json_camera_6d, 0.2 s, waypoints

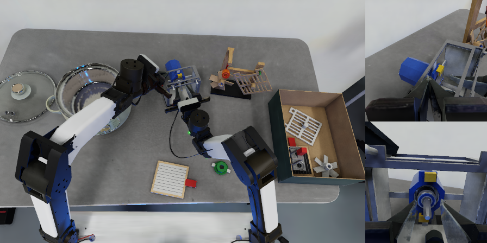R -5 -126 885, -30 -87 39, 95 -25 17, 30. L -57 -162 821, 57 -42 71, 73 65 -21, 0. Camera 852, 6 -42 -90
{"right": {"position": [-0.005, -0.126, 0.885], "rotation": [0.048, -0.424, -0.904, 0.952, -0.254, 0.169], "gripper": 0.030}, "left": {"position": [-0.057, -0.162, 0.821], "rotation": [0.373, -0.639, -0.673, 0.734, 0.647, -0.208], "gripper": 0.000}}

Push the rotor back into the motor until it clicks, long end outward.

{"right": {"position": [-0.006, -0.127, 0.882], "rotation": [0.050, -0.422, -0.905, 0.953, -0.252, 0.170], "gripper": 0.030}, "left": {"position": [-0.063, -0.141, 0.843], "rotation": [0.409, -0.691, -0.596, 0.734, 0.637, -0.235], "gripper": 0.000}}
